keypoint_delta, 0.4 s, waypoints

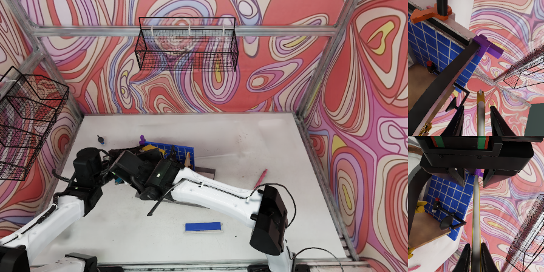R -152 600 415, -11 52 85, -27 -84 47, 10. L -223 656 465, 61 26 75, -24 -84 49, 29. Camera 872, 0 77 64, 100 0 0

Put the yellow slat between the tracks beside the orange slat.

R501498500495492504501509495 L511500516503500498502492502
